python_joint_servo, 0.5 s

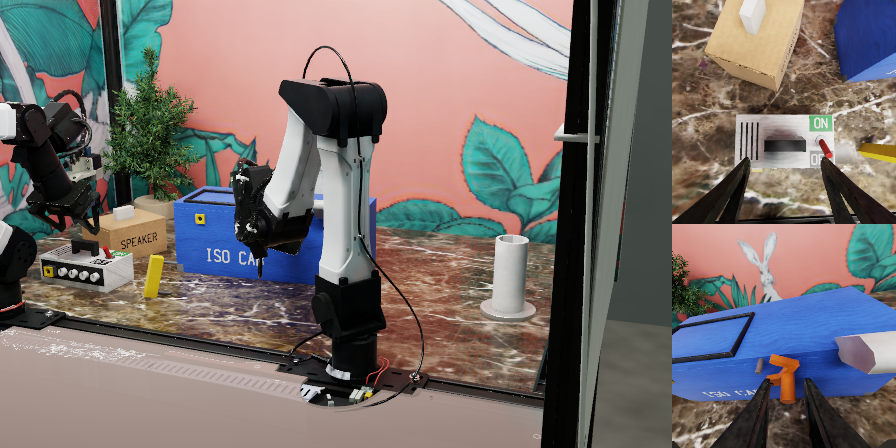R joints 56 88 28 43 46 27, 301 -71 112, 96 14 -26, 9 -98 -19, 34. L joints -8 41 35 -54 0 -2, 189 293 108, 48 -3 -88, -4 -100 1, 74. Camera -973 -642 518, 90 34 -27, 35 -94 0
right.servo_j([0.981, 1.540, 0.484, 0.758, 0.795, 0.471])
right.gripper.move(0.034)
left.servo_j([-0.135, 0.710, 0.606, -0.945, -0.004, -0.039])
left.gripper.move(0.074)

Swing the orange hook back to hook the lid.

right.servo_j([0.983, 1.541, 0.486, 0.753, 0.805, 0.477])
right.gripper.move(0.020)
left.gripper.move(0.075)
